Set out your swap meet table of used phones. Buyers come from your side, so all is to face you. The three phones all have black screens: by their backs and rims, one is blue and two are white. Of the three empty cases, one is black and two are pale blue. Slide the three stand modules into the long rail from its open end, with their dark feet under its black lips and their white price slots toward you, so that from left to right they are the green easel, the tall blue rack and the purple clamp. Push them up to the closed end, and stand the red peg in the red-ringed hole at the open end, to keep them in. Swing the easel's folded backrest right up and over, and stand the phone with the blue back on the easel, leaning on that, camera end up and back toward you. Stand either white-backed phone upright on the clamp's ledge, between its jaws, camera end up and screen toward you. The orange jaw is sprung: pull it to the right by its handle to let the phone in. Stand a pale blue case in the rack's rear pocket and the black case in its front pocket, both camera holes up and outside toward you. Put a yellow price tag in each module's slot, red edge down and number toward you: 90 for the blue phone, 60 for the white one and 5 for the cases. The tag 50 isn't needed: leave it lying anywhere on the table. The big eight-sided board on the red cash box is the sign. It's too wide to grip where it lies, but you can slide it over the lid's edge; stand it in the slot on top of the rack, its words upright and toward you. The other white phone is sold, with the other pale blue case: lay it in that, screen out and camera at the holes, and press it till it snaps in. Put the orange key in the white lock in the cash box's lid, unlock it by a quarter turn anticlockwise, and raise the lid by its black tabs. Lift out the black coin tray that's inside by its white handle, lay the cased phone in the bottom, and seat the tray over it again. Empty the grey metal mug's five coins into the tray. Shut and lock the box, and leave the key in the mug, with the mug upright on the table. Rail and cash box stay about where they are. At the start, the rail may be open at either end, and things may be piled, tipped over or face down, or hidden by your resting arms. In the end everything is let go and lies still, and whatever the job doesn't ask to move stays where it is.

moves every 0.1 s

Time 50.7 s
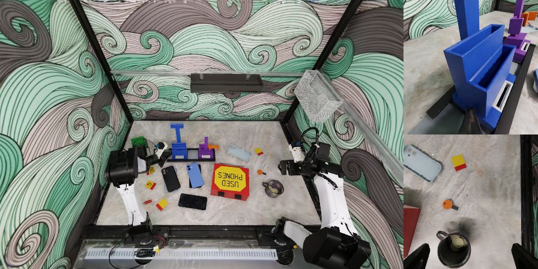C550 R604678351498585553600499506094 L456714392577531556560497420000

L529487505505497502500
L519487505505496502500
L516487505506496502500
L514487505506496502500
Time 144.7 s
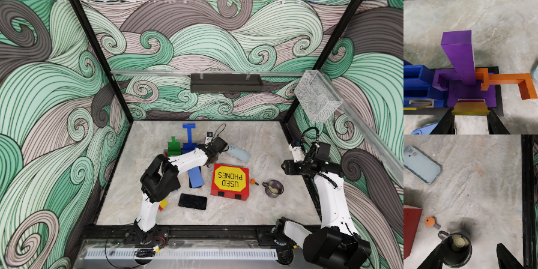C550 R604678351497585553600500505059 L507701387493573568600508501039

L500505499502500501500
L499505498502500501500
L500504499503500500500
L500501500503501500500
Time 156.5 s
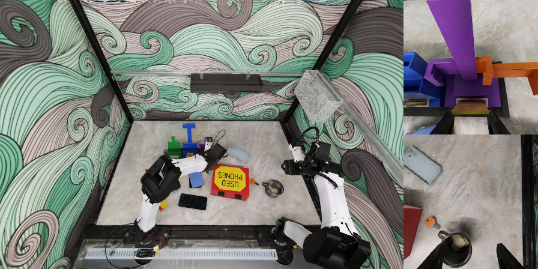C550 R604678351497585553600500505059 L506706385493569572600509501039

L505499503
L504500505
L502502507
L501502507
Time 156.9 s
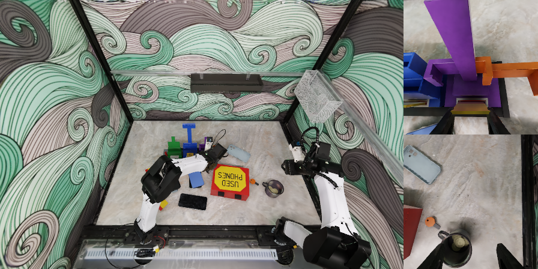C550 R604678351497585553600500505059 L506706385492570571600510501039

L502502506
L502502506
L502502506
L502502506
L502501506
L502496505
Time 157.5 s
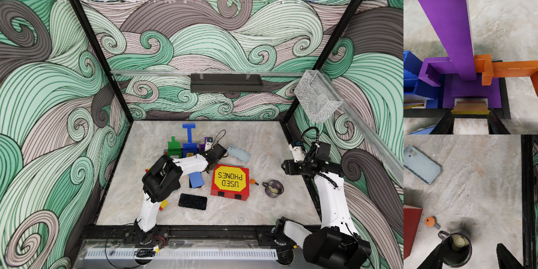C550 R604678351497585553600500505059 L507708385492570571600510501039

L501497504
L501497504
L501497503
L501497503
L501497503
L501497503
L501497503
L501497503
L501497503
L501497503
L501497502
L503494503504499499500
L504492504506499499500
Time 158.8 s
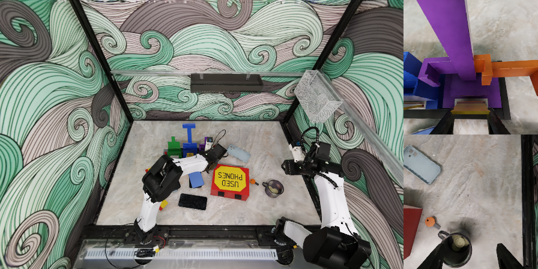C550 R604678351497585553600500505059 L507708386493570571600510501039

L504491504507500499500
L504490504508500499500
L504489503508500499500
L504488502507500499500
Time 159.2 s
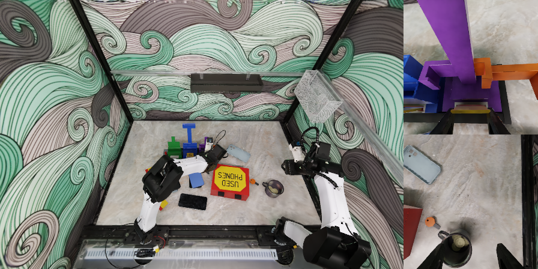C550 R604678351497585553600500505059 L507708387493567574600510501039

L504487501507500499500
L503487501507500499500
L503486501507500499500
L503485500507500499500
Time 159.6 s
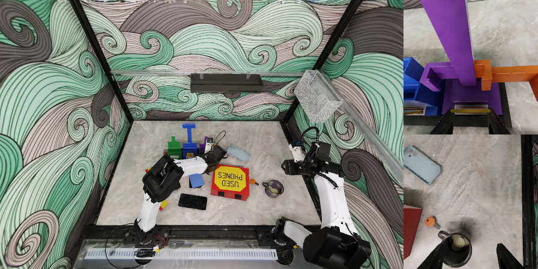C550 R604678351497585553600500505059 L507707387492564577599510502040

L503485500506501499500
L503485499506501499500
L502484499506501499500
L503483498506501499500
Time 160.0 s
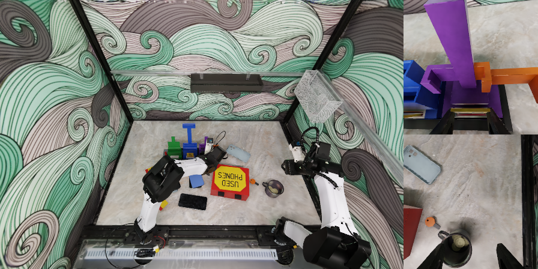C550 R604678351497585553600500505059 L507707388492561579599510502039

L502483498506500499500
L502482497506500499500
L501482498506500498500
L501482498506500498500
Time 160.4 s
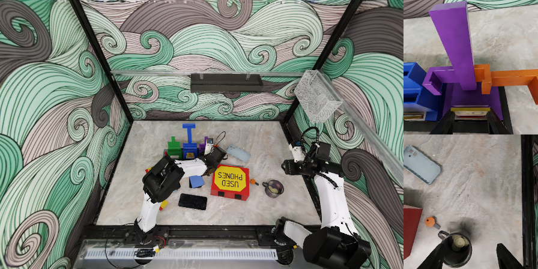C550 R604678351497585553600500505059 L507706388492558581599510502039

L501482497506500499500
L502482497506501499500
L501484496505501499500
L500485495504501499500
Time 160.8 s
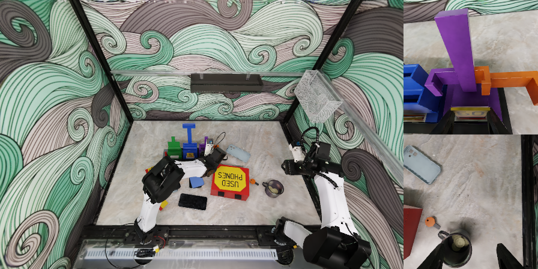C550 R604678351497585553600500505059 L507706388493555583599510502039

L500486495
L500487495
L500487495
L501487494
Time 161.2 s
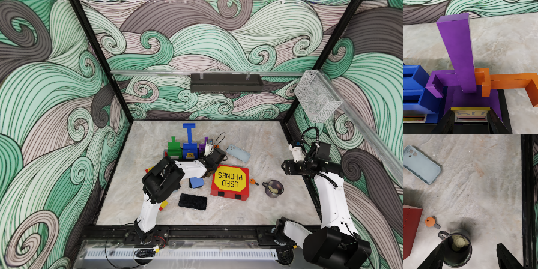C550 R604678351497585553600500505059 L507705388493553584599510502039

L501487494
L501488495
L503487497
L505488498501501497500
